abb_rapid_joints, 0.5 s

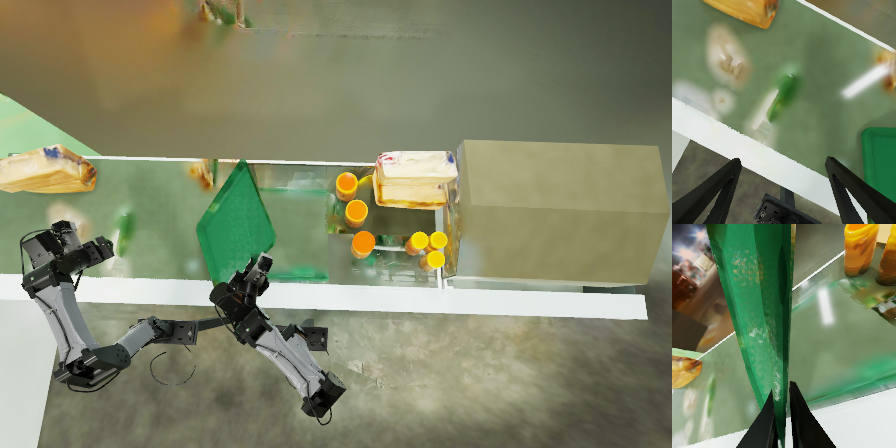R joints 49 51 50 -43 36 65, 236 -99 222, 82 6 -57, -27 -84 -47, 11. L joints 34 74 75 -65 4 4, 250 388 211, 39 20 -90, 48 -88 1, 92. Camera 138 -340 1262, 22 0 -98, 5 -100 1
T_ROB_R: MoveAbsJ [49.1,51.2,49.9,-42.7,35.9,65.0], vmax, fine, tool0;
T_ROB_R: g_MoveTo 11.4;
T_ROB_L: MoveAbsJ [33.6,73.6,75.0,-65.4,3.7,4.1], vmax, fine, tool0;
T_ROB_L: g_MoveTo 91.8;

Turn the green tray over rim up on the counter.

T_ROB_R: MoveAbsJ [42.8,52.4,21.0,-3.8,30.7,107.7], vmax, fine, tool0;
T_ROB_R: g_MoveTo 0.0;
T_ROB_L: MoveAbsJ [34.7,72.8,77.1,-60.0,2.9,3.9], vmax, fine, tool0;
T_ROB_L: g_MoveTo 91.6;
